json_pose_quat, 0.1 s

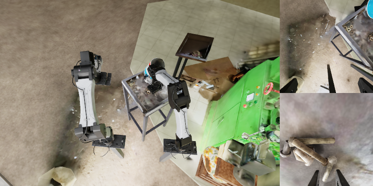R 379 -50 21, 0 0 -100, 65 -76 0, 26. L 268 271 302, 47 -1 -88, -1 -100 1, 95. Camera -191 20 988, 50 3 -87, 8 -100 1
{"right": {"position": [0.379, -0.050, 0.021], "rotation": [0.001, -0.938, -0.347, 0.000], "gripper": 0.026}, "left": {"position": [0.268, 0.271, 0.302], "rotation": [0.007, 0.971, -0.003, 0.240], "gripper": 0.095}}

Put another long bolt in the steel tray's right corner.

{"right": {"position": [0.378, -0.051, 0.008], "rotation": [0.001, -0.941, -0.339, 0.002], "gripper": 0.025}}
